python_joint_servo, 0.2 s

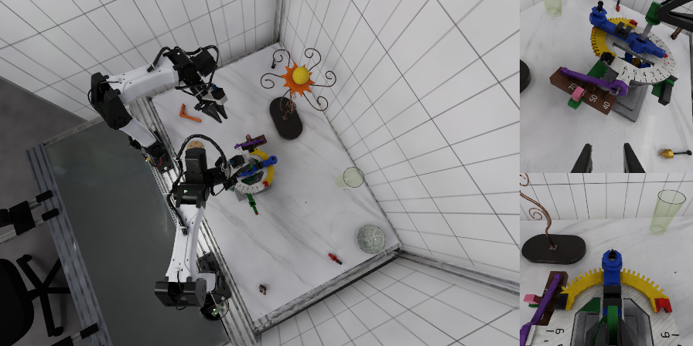R joints 62 99 88 -40 52 46, 317 9 236, 87 -4 -49, -5 -100 0, 8. L joints 13 93 77 -71 60 70, 323 227 208, 21 -83 -51, -90 -37 24, 25. Camera 297 -149 976, 8 16 -98, 89 -45 0
right.servo_j([1.089, 1.736, 1.539, -0.706, 0.911, 0.808])
right.gripper.move(0.008)
left.servo_j([0.222, 1.630, 1.348, -1.239, 1.039, 1.230])
left.gripper.move(0.025)

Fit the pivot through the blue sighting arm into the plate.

right.servo_j([1.089, 1.738, 1.519, -0.690, 0.921, 0.812])
right.gripper.move(0.000)
left.gripper.move(0.024)
